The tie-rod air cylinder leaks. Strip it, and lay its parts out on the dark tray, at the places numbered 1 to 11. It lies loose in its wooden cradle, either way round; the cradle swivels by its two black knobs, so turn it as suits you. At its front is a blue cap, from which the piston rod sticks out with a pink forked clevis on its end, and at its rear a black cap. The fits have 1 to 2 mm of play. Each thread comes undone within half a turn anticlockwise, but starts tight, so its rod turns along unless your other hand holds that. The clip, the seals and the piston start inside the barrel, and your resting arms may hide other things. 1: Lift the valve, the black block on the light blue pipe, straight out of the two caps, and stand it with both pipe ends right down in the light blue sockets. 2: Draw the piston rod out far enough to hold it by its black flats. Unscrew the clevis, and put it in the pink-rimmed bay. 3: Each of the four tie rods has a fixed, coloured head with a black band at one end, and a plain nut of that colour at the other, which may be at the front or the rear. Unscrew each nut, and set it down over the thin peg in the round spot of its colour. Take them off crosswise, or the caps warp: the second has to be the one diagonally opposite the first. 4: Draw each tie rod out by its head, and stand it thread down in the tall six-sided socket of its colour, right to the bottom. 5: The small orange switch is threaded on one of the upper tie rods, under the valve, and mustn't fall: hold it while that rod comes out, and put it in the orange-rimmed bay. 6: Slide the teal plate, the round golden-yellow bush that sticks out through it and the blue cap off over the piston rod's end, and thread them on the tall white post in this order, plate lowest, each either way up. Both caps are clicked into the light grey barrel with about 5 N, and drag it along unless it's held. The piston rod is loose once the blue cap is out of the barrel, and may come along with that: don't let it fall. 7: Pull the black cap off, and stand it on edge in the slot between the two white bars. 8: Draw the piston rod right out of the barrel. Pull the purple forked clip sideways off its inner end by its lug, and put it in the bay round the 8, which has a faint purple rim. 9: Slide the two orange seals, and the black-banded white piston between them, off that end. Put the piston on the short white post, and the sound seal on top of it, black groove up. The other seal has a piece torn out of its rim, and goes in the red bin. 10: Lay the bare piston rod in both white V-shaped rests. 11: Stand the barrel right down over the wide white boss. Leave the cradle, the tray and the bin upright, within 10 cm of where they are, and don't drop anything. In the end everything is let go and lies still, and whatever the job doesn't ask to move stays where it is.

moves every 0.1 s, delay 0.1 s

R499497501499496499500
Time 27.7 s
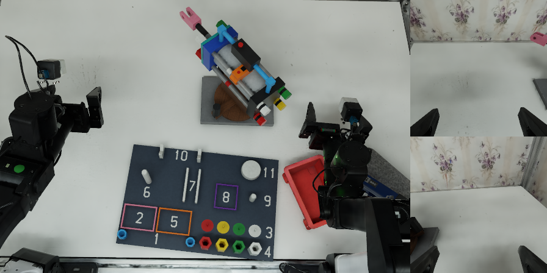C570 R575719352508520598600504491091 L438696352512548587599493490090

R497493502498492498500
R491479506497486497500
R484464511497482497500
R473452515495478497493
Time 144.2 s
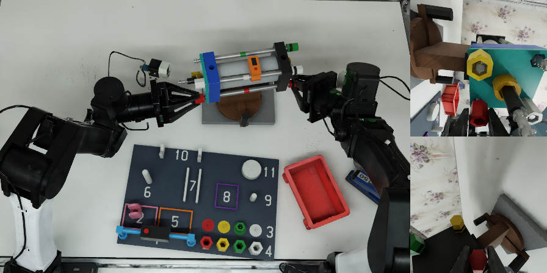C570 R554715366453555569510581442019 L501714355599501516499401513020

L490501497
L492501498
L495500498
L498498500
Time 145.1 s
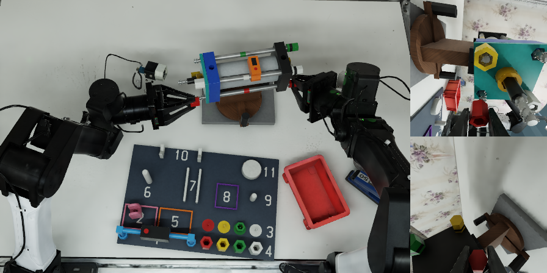C570 R554715366453555569510581442019 L498715353599501514499401514020

L498496503
L498495503
L499495502
L500497501
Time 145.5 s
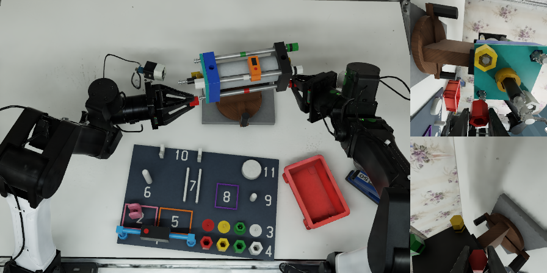C570 R554715366453555569510581442019 L498715354599501515499401514020

hold
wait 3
L491501498
L481501496
L472500494
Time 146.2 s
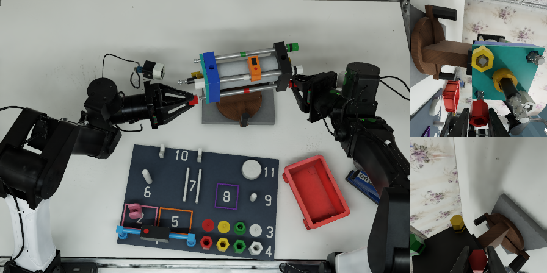C570 R554715366453555569510581442019 L497715354599501516499401515020

L470497492
L479495490505502504490
L488496488507502509490
L502500480509502516490
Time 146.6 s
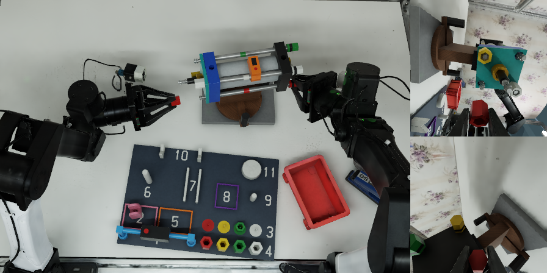C570 R554715366453555569510581442019 L487715354598503520500401516020

L510508473509502521490
L518518466507502524490
L525526461505502525490
L519528470502501521490
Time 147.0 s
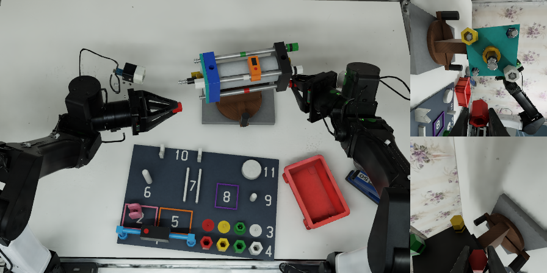C570 R554715366453555569510581442019 L490711346597517520516401504020

L517527472502500521490
L517525472502500522490
L516520473503500520490
L518517469503502520490
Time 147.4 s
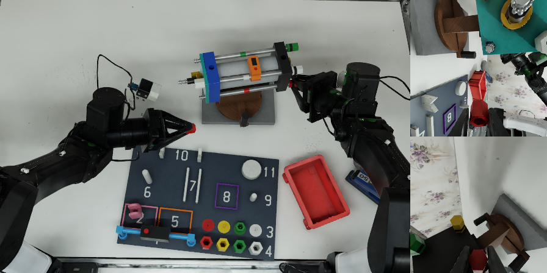C570 R554715366453555569510581442019 L497715336592534519535406500020

L517519468503502522490
L513518473502502520490
L514515470502503521490
L514511471503503522490
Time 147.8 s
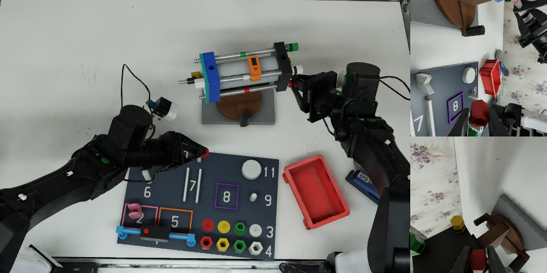C570 R554715366453555569510581442019 L503719324585550516551414496020

L511507478503502518490
L510507474503504520490
L507510471501503523490
L506512467501504526490
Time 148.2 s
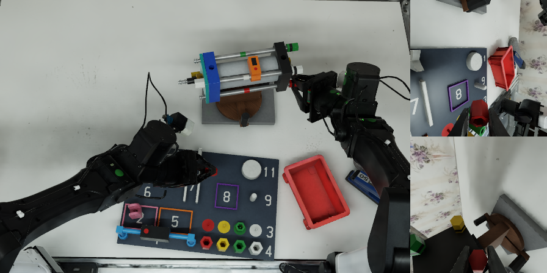C570 R554715366453555569510581442019 L507721314575564514566425491020

L505512463500506527490
L497516467499505529490
L492521470498504531490
L488527472496503532490
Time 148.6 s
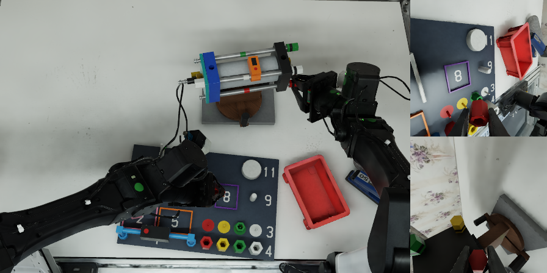C570 R554715366453555569510581442019 L511721302561579510579441484020

L485530473495503533490
L484525481496501525490
L484523485496501524490
L485521486496501523490
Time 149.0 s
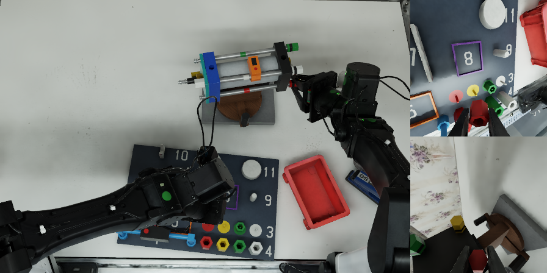C570 R554715366453555569510581442019 L510725295542590507589460481020

L489519488496501522490
L490519488496501521490
L487518490496501520490
L487517492496501520490
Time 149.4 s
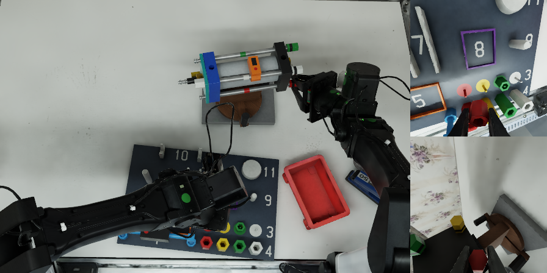C570 R554715366453555569510581442019 L508729292525597504595476480020

L488516492496501519490
L489516492496501519490
L488517493496501520490
L488515494496500517490
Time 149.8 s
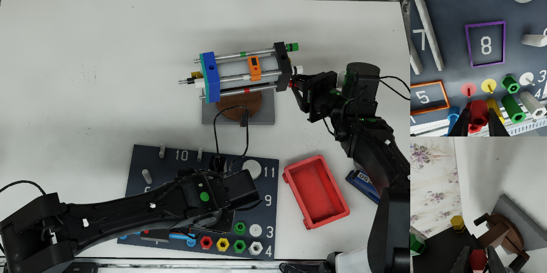C570 R554715366453555569510581442019 L508732291513599502597487479020

L488512495497500513490
L487508495498500510490
L490507496499500508490
L492507496499500507490
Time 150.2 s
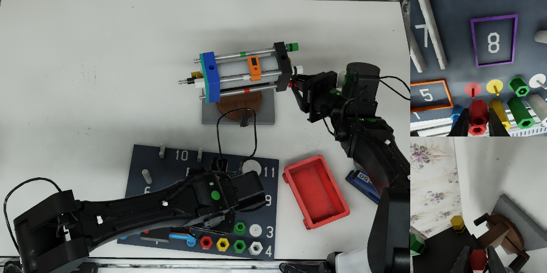C570 R554715366453555569510581442019 L507733290506600500598494479020

L493506497499500507490
L494506497499500506490
L495505498499500504490
L497503499
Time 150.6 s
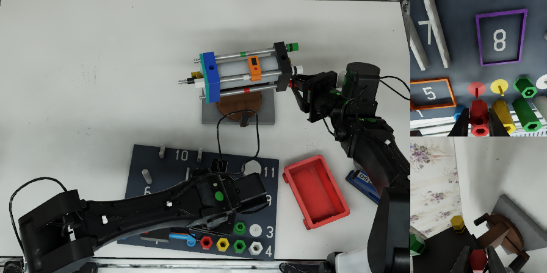C570 R554715366453555569510581442019 L506734290502600500598498479020

hold
hold
hold
hold
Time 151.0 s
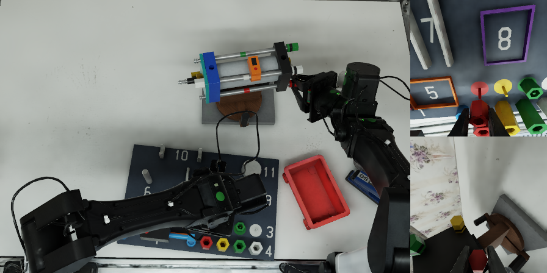C570 R554715366453555569510581442019 L505735290500600499598500479020

hold
L501501502
L502502504
L502502504
L502501503
L502500502
L502499502
